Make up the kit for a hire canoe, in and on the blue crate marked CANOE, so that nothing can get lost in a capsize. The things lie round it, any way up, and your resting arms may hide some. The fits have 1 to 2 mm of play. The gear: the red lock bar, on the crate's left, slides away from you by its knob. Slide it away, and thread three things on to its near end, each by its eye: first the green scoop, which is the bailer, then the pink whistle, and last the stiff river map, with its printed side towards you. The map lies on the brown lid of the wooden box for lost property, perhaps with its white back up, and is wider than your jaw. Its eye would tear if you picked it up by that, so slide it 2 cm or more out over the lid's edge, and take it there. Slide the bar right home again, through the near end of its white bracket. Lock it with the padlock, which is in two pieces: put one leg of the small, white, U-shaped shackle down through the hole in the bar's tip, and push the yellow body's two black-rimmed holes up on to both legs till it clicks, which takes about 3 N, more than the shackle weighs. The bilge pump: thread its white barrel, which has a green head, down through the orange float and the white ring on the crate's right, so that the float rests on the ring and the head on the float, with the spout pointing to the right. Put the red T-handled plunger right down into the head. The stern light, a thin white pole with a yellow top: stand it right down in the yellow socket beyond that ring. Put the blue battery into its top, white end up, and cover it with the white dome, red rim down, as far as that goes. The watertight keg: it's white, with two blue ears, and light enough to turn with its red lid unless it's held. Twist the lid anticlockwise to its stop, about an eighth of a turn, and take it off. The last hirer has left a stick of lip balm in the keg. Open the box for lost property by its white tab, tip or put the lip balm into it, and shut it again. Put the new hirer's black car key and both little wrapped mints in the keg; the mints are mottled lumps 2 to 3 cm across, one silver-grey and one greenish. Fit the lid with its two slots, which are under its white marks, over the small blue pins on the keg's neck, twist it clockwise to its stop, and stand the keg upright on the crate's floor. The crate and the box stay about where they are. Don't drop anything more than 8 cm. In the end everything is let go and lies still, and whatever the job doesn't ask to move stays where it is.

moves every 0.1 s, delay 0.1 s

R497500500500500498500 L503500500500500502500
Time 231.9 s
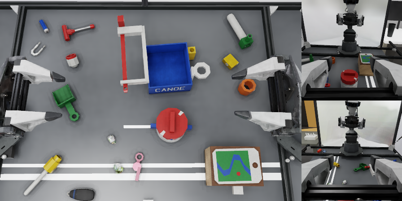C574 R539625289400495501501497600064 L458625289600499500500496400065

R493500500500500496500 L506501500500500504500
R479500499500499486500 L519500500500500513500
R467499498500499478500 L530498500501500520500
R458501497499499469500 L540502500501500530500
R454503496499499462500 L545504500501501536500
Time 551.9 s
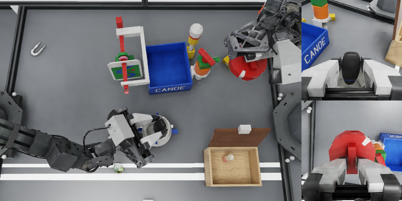C574 R558651317501600499402501479012 L507680287583535544549494413036

hold
L499502500
L499503500
L499503500
L499502500
L499502500
L499502500
L499502500
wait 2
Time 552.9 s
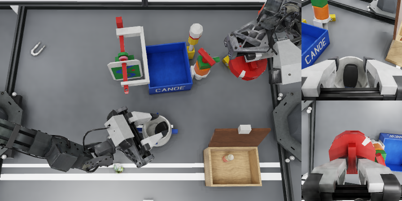C574 R558651317501600499402501479012 L507680287583534545549495413041

hold
L499499499
L498497499
L493490497499499501500
L489482495
L483473498500495503510
L478471501500492505510
L471478507498486513505
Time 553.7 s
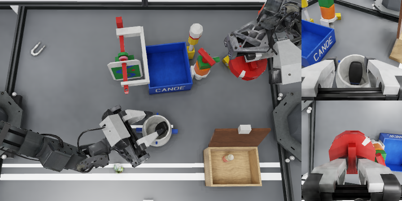C574 R558651317501600499402501479012 L502677288579538549553499415047

L466486511497482519500
L461493502492483525500
L459497491487486528500
L458504476479493530500
L458508467474498531500
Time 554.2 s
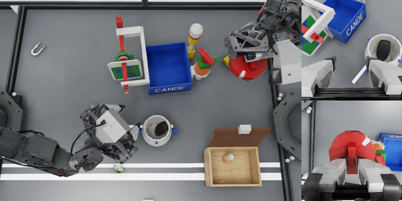C574 R558651317501600499402501479012 L485675290545566560566520428050

L462515468469504527500
L467519473465507522500
L478521482468506514500
L486523488472505508500
L495519492481503502500
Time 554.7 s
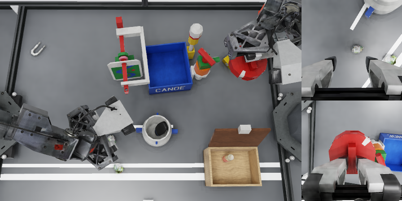C574 R558651317501600499402501479012 L469686281515596522551512415050

L501516495489500499500
L504510496495500498500
L504508497
L503504498
L503503499
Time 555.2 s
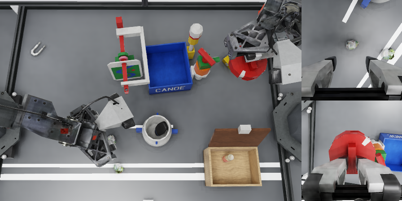C574 R558651317501600499402501479012 L468691279514599509550501413050

L503501499
L503501499
L502501499
L502501499
L502501499
L503500499
L503500499
L502500500
L502500500
L502500499
L502500499
L502500499
L502500499
L502500499
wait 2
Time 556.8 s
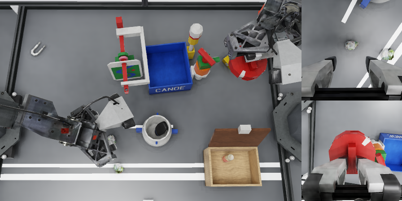C574 R558651317501600499402501479012 L468692279515599509550500413050

hold
L501501500
L502503500
L502505501
L502507501
L502507501
L501508502
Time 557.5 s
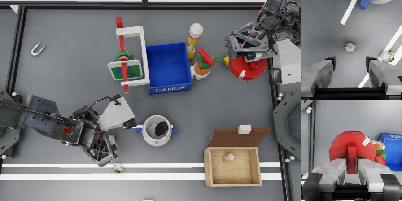C574 R558651317501600499402501479012 L469694279515599508550500413050

L500508502
L500508502
L501508501
L501508502
L501508502
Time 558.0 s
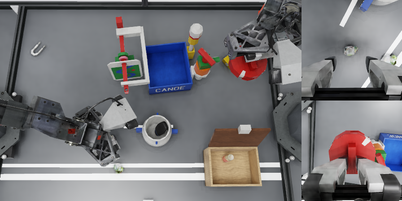C574 R558651317501600499402501479012 L470697279515599508550500413050

L500508502
L500508501
L500508501
L500508501
L500508502
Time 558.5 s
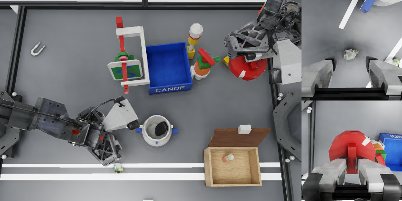C574 R558651317501600499402501479012 L471700280515599508549500413050

L500508502
L500508501
L500508501
L500507501
L500506501
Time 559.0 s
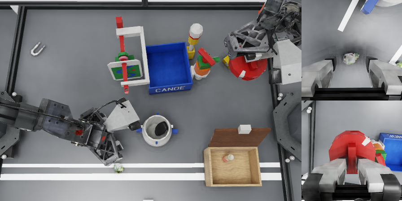C574 R558651317501600499402501479012 L471704280515599508549500413050

L499505501
L499504501
L499502501
L499500501500499500460
L499500501500499500460
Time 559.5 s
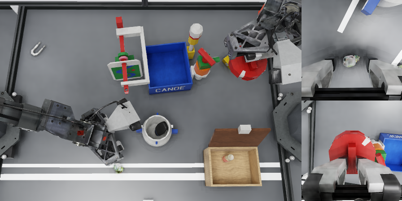C574 R558651317501600499402501479012 L471705280515599508549500413043

L499500500500499500464
L499500500500499500472
L499500500500499500472
L500500500500500500472
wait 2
L500499500
L500498500
L499497500
L500496500
L500496500
L500495500
L500493500
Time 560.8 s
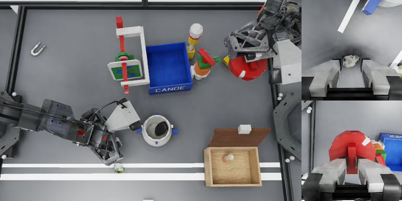C574 R558651317501600499402501479012 L471705280515599508549500413029

L501484500
L502476500
L507463500
L513454499500502497490
L523448500500504497490
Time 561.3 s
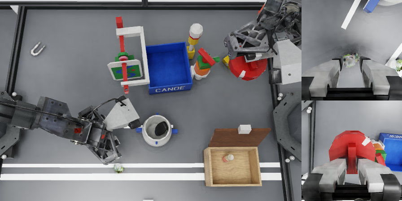C574 R558651317501600499402501479012 L471699281512599509549502413029

L530444500500505497490
L540447502500508496490
L547451503500510496490
L548464504500510496490
L543478505500509497490
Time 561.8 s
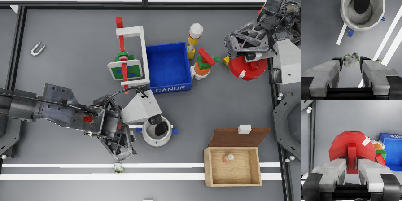C574 R558651317501600499402501479012 L485680282515598508538501408029

L537485505500508497490
L527488503499506498490
L522492502500505498490
L521495501500505497490
L519496501500504497474
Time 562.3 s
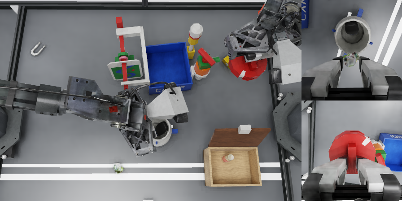C574 R558651317501600499402501479012 L497677284517598506528501404026

L517494502500503497475
L513494502500502498475
L510496501
L507498500
L507500500500501498490
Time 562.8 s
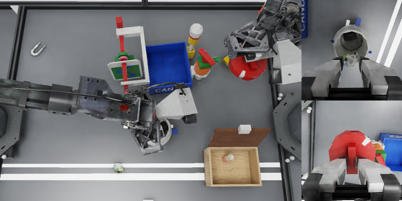C574 R558651317501600499402501479012 L502678284517598506525501403026

L507499500500502497490
L506499500500501497490
L504498499
L502498500
L501497499
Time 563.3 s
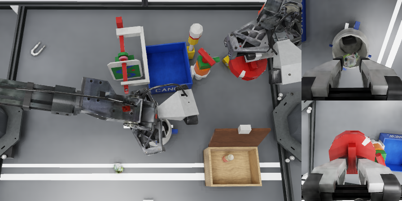C574 R558651317501600499402501479012 L503680284519598506523501403026

L501496500
L501496499
L501496500
L501496499
L501496500
L501496500
L501496500
L501496500
L501496500
L501496499
L501497500
L501497499
L501497499
L501497499
L501497499
L501497499
L501497499
L501497500
L500497500
L500497499
L501497500
L501497500
L500497500
L501499500
L501500501
L501503501
L500507500
L499509500
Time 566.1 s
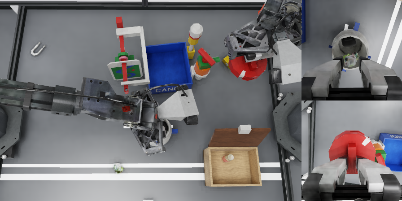C574 R558651317501600499402501479012 L504680284520598505523501403025

L499508500
L499510501
L499512501
L498513501
L498511501
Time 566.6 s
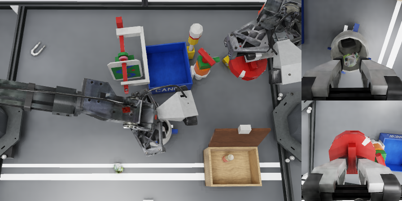C574 R558651317501600499402501479012 L504682284521598505523500403025

L498510501
L498509501500500501514
L498507501500500501507
L498506501500500501505
L498506501
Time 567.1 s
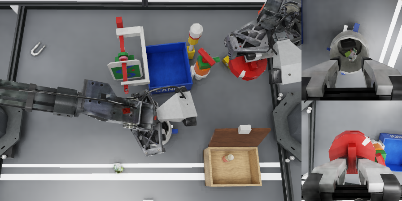C574 R558651317501600499402501479012 L504683284522598505523500403033

L498505501
L498505501
L498505501
L498505501
L499505501
L499505501
L499505501
L499505501
L499504501
L499504501
L499503501
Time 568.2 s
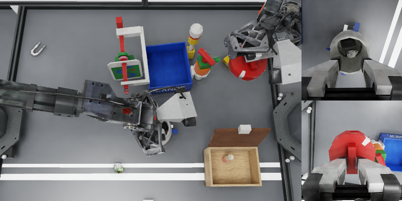C574 R558651317501600499402501479012 L504684284521598505523500403032

L499502501
L499502501
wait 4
L500498500
L500496500
L500488499
L500480499
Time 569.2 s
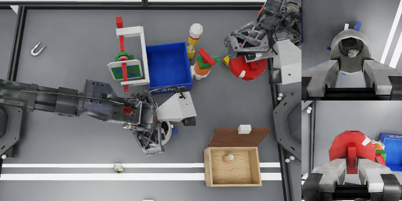C574 R558651317501600499402501479012 L503685285520598505523501403032

L500473496500505499500
L499468492500510498500
L492472484500520498518
L485480477499529499518
L476492470499537500510
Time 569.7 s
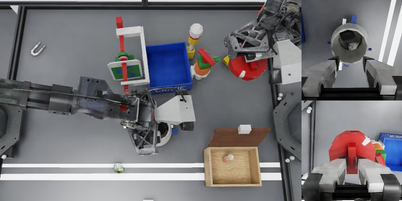C574 R558651317501600499402501479012 L500680283517598503507502400044

L470499465499541500500
L468502465499543499500
L467503466498543499500
L466504469498542499500
L465505470497541498500
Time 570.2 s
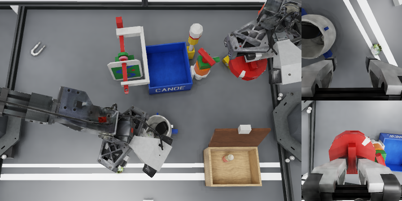C574 R558651317501600499402501479012 L487683270512599492444500417049

L471508474497533498500
L477510478497526498500
L486511484498516498500
L493511489499508498500
L498507492499503498500
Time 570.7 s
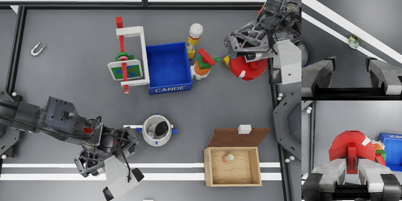C574 R558651317501600499402501479012 L477689262508599485415499448049

L499504493
L499503495
L498502495
L498502495
L498502495
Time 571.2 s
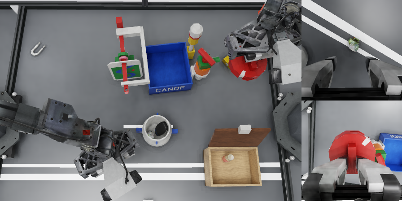C574 R558651317501600499402501479012 L477690261510598485414501449049

L499501495
L499501495
L498502495
L498502495
L498502495
L499501495
L499501495
L498501496
L499501497
L499500497
L499501497
L499500497
L499501497
L499500497
L499501497
L499500497
L499501497
L499500497
L499501497
L499500497
L499501497
L499502497
L499504496
L499506496
L498508495
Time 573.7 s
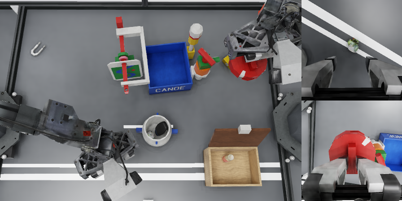C574 R558651317501600499402501479012 L477691261510598485414501449049

L499508495
L499508495
L498508495
L498508495
L498509495
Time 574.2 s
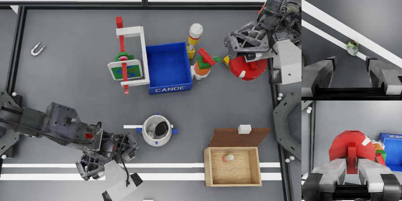C574 R558651317501600499402501479012 L477694260510598485414501449049

L499509496
L498508496
L498509496
L499509496
L499509496
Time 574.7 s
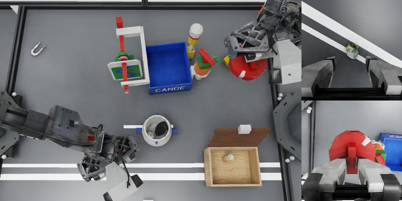C574 R558651317501600499402501479012 L478697259510598485414501449049

L498509496
L499508496
L498508496
L499508496
L498509495
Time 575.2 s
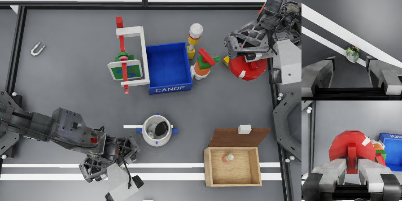C574 R558651317501600499402501479012 L478701259510598484414501449049

L499508496
L498507496
L498506497
L498504497
L498502497
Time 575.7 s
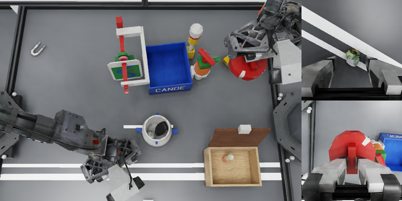C574 R558651317501600499402501479012 L478703258510598484414501449049

L497501497500501501460
L497501497500501501460
L498501497500501501465
L498501497500501501477
L498501497500501501477
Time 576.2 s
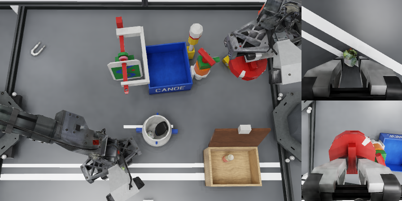C574 R558651317501600499402501479012 L478703258510598484414500449024

L499500497500501501477
L499500497
L499500497
L500500497
L500500497
L500500497
L500500497
L500500497
L500500500
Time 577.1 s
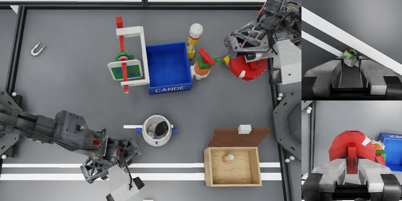C574 R558651317501600499402501479012 L478703258509598484414500450024

L500500500
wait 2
L500498500
L500496500
L501486500
L502476500
L510463504500494498490
L518453507499488497490
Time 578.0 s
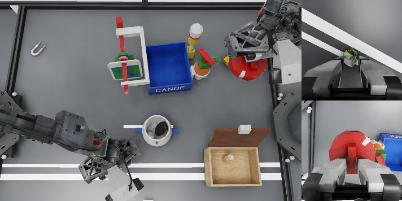C574 R558651317501600499402501479012 L477701258505599485413497450024

L529449516499478497490
L538447525500469497490
L544445535500463496490
L544445539501460496490
L541455542500459496490
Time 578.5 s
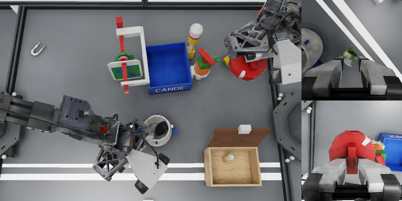C574 R558651317501600499402501479012 L489682266511599489441498420024

L538467544500460496490
L531490540500465496490
L526505535501470496490
L518513523501482497490
L512514515500490497490
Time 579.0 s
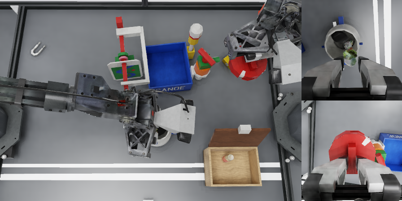C574 R558651317501600499402501479012 L502677281518598498490500400024

L507508509500495497490
L504503507500497498490
L501501506
L501499506
L501499506
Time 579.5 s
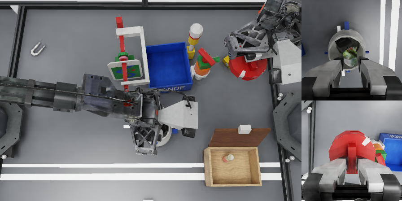C574 R558651317501600499402501479012 L504681283519598499495500400024

L501498506
L501497506
L501497506
L501497506
L500497505
L500497504
L500497501
L500496500
